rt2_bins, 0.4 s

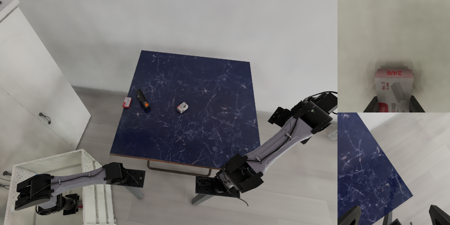R 194 -431 310, 38 -29 -88, -60 -80 0, 92. L -130 532 -284, 3 -4 -100, 97 24 2, 38. Camera -174 11 947, 51 3 -86, 9 -100 2

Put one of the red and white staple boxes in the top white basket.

0 128 128 128 128 128 128 0 128 128 128 129 128 128 180
